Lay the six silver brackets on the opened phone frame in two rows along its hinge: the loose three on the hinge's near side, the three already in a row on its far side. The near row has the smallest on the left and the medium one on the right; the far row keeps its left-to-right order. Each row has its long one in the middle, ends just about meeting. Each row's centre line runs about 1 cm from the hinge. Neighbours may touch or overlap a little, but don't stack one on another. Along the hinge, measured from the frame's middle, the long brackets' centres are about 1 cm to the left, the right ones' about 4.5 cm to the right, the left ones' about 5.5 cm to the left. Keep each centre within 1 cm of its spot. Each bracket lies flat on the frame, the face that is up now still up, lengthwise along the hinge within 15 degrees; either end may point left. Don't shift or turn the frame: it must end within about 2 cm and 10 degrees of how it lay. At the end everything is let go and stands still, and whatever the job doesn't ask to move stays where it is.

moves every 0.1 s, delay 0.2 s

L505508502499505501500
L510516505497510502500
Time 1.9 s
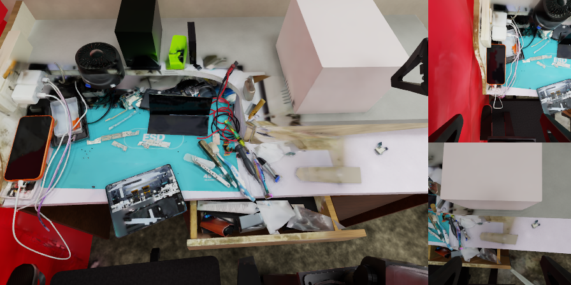C562 R580562311495588547600501509092 L403564296497590544600499507092

L519524509496517504491
L526525514496522506491
L519516512498517505495
L519516514498518505494
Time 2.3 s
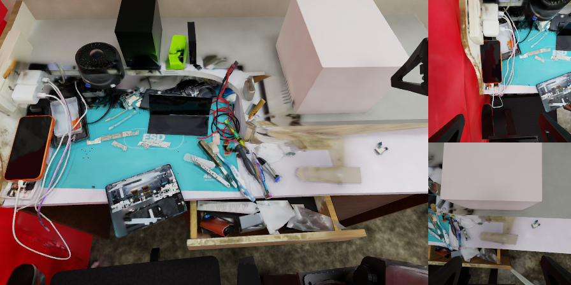C562 R580562311495588547600501509092 L407570297501592540600500497086

L521518515497520506495
L518516512497516505500
L521519513496518505494
L523520514497520505494
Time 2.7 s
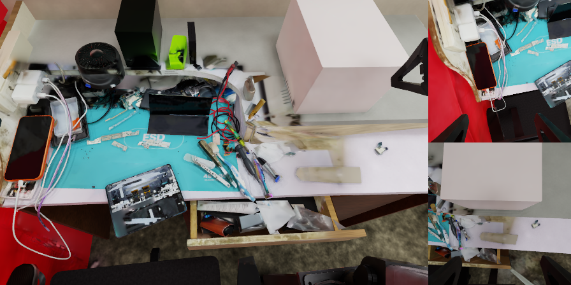C562 R580562311495588547600501509092 L413575300504593537598503481079

L518516511498516505500
L522519512496519505494
L523521513496520505495
L519517510497517504500
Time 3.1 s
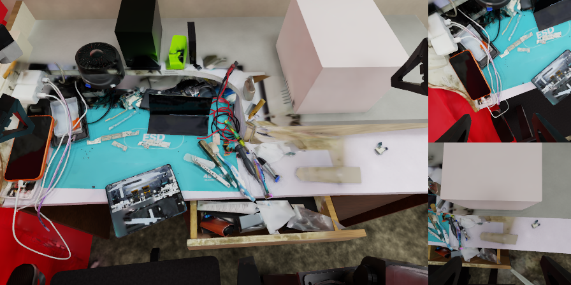C562 R580562311495588547600501509092 L421582304507595531593505463073

L521520511496518505494
L523521512496520505494
L519518510497517504500
L521521511496519504494
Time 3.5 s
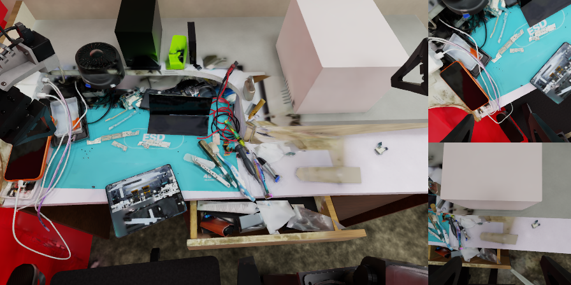C562 R580562311495588547600501509092 L428588308508596525584507446064

L522521511496520505494
L518518508496517504500
L522521510496519504495
L521521512496521505495
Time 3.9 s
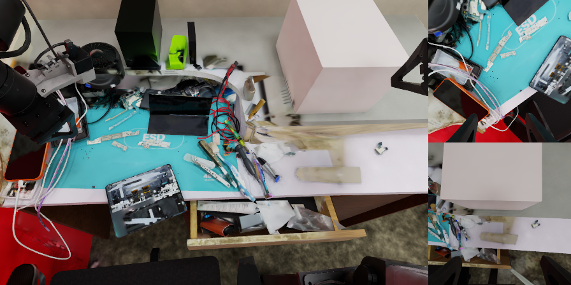C562 R580562311495588547600501509092 L435596311508598518572507431057

L517516510497517504500
L521519512497520504494
L521518514498521504494
L517512512499518503500
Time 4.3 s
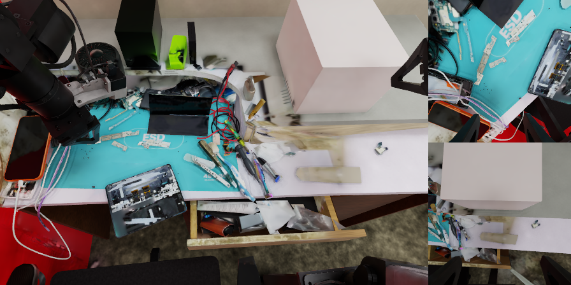C562 R580562311495588547600501509092 L441605313506599511559505419051

L518519512497520503494
L518522511496521504494
L515517510497518503500
L514520507497518504494
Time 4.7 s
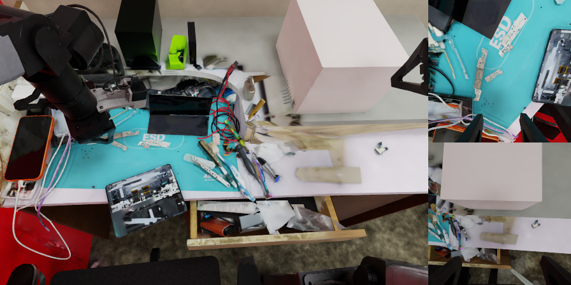C562 R580562311495588547600501509092 L446612317505600506544504410043

L510517506497517503494
L510518507497517503500
L508515506497514503500
L506512504498511502500
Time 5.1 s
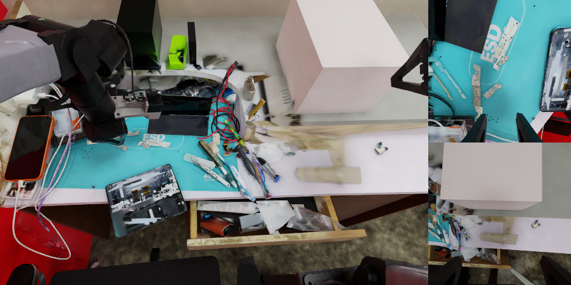C562 R580562311495588547600501509092 L451619319502600502529501404036

L505508503499509502500
L504507502499508501500
L504509501498507502500
L503510499497507502500
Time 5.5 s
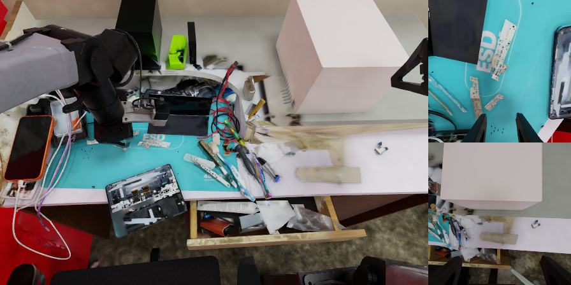C562 R580562311495588547600501509092 L452624320501600501521500402036

L502511498497506502500
L502510498497506502500
L502509497497505501500
L501508496497504502500
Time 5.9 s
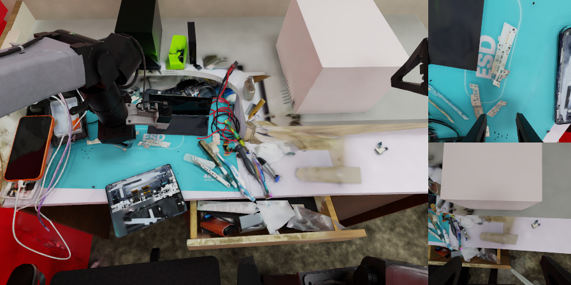C562 R580562311495588547600501509092 L453626321500600501516501401036

L501506495496504501500
L500505494496503502500
L500505493496503502500
L500504493496502501500
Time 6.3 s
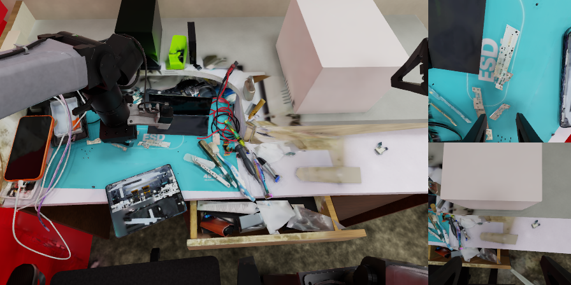C562 R580562311495588547600501509092 L453627322500600502514502401036

L500504493496502501500
L500504493496502501500
L499503494497501501500
L499500494497501501500
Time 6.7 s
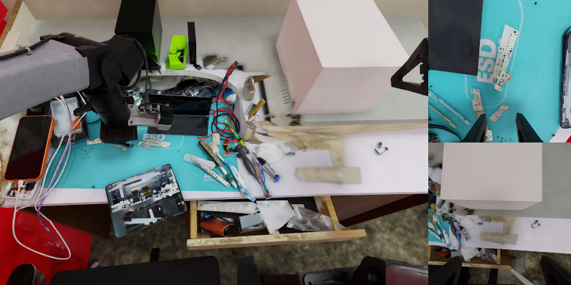C562 R580562311495588547600501509092 L453628322500600501513501401036

L499499495
L499499496
L499499498
hold
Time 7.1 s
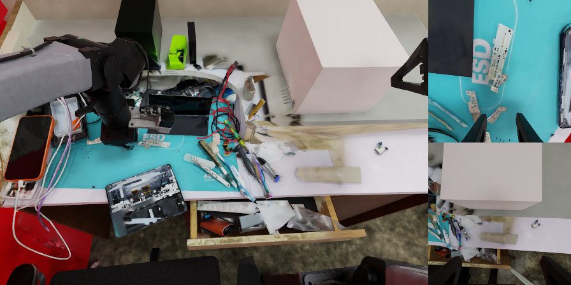C562 R580562311495588547600501509092 L453629321499600499512499401036

hold
L501499502
L501499502
L501498502
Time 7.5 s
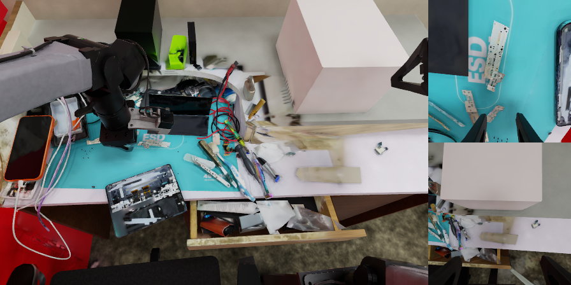C562 R580562311495588547600501509092 L453629320499600498512498401036

L501498502
L500499502
L500499501
hold
hold
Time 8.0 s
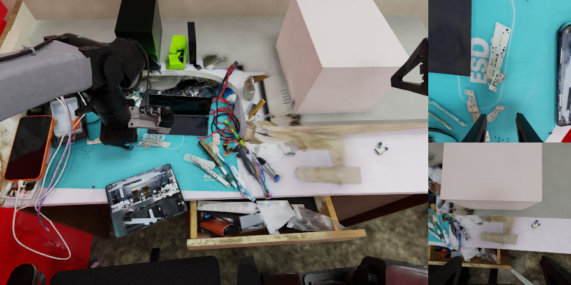C562 R580562311495588547600501509092 L453628321499600498512498401036

L498501507
L496503514
L494504520
L492505521
L489505520
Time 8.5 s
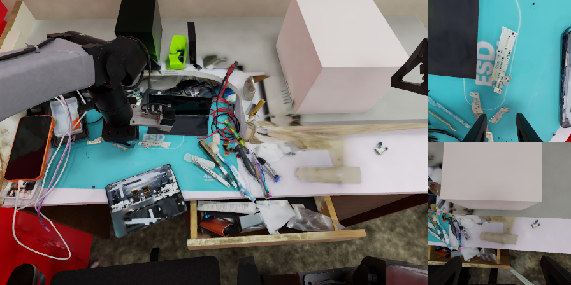C562 R580562311495588547600501509092 L454629323499600499511499401036

L489504520499498500500
L491506512
L493507505
L495508498
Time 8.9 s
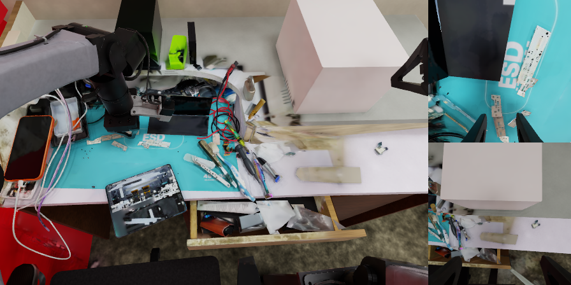C562 R580562311495588547600501509092 L453630330499600499512499401036

L496509498
L496511498
L496514498
L496516498
L496517499
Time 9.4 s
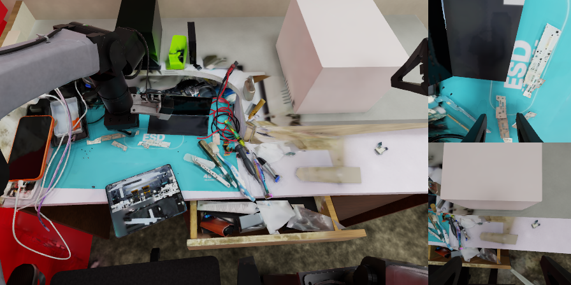C562 R580562311495588547600501509092 L452631331499600499512499401036

L496516500
L497515501
L497513501
L497511501
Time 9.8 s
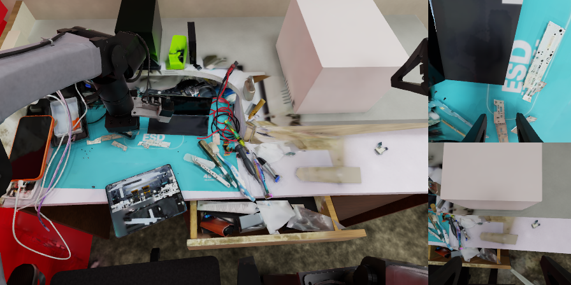C562 R580562311495588547600501509092 L452633331499600497512498401036

L497510500
L496510500
L497508500500500500495
L497505502501500500495
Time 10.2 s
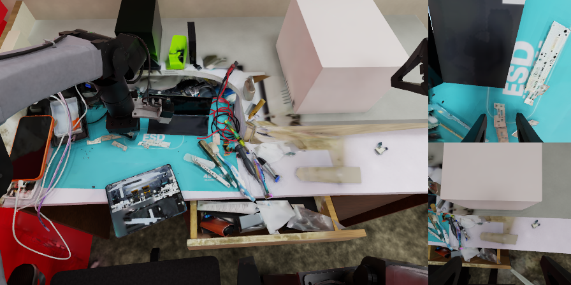C562 R580562311495588547600501509092 L452635331499600498512498401036

L499502502501500500495
L499501500501500500495
L499501500500500500495
L499501499500500500495
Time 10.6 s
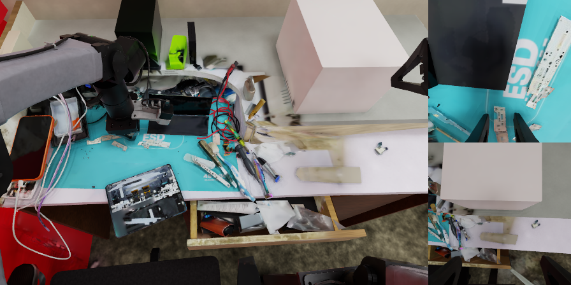C562 R580562311495588547600501509092 L452636331499600498512498401030

L499501498500500500495
L500501498500500500495
L500501498500500500495
L500501498500500500495
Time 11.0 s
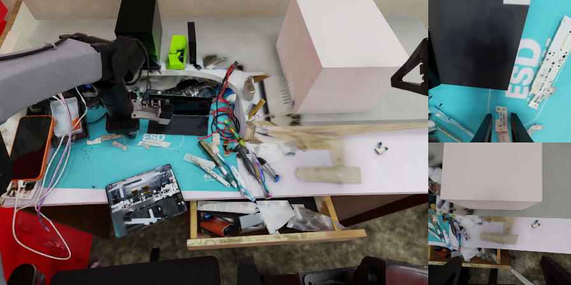C562 R580562311495588547600501509092 L452636331499600498512499401023

L499501499500500500495
L499501499500500501495
L499501500500500501495
L499501500500500501495
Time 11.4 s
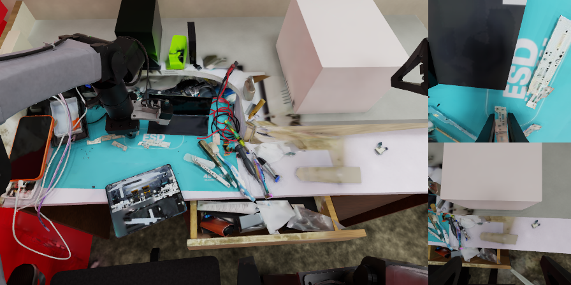C562 R580562311495588547600501509092 L452636331499600498512498401015

L499501500500500501495
L499501501500500501495
L499501501500500501509
L500494501
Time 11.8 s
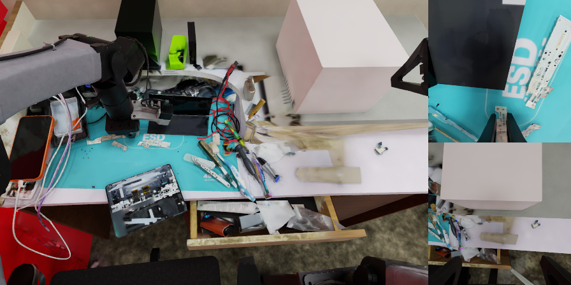C562 R580562311495588547600501509092 L452636331499600498512498401013

L500487501
L500478500
L500470500
L500471500
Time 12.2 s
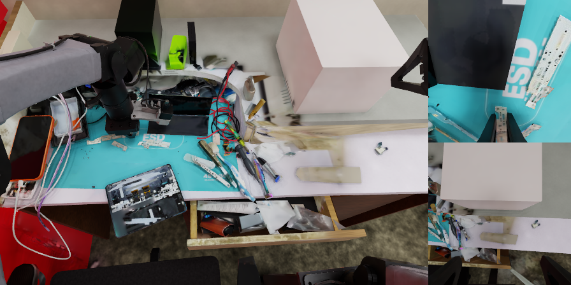C562 R580562311495588547600501509092 L451636331499600498512498401013

L500475499
L500480497
L500481497
L500484498
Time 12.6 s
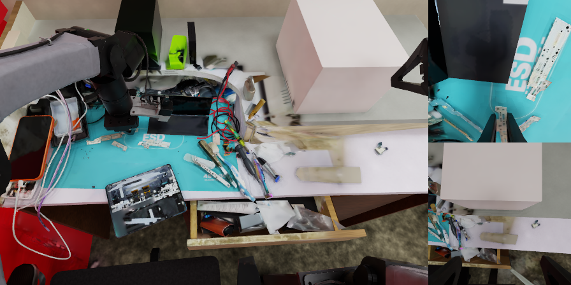C562 R580562311495588547600501509092 L452633332499600498512498401013

L500488498
L500491498
L501491501
L501493502
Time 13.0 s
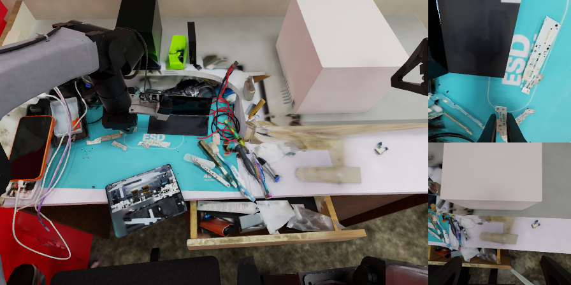C562 R580562311495588547600501509092 L451631331498600496512496401013

L501493502
L501495502
L501497502
hold
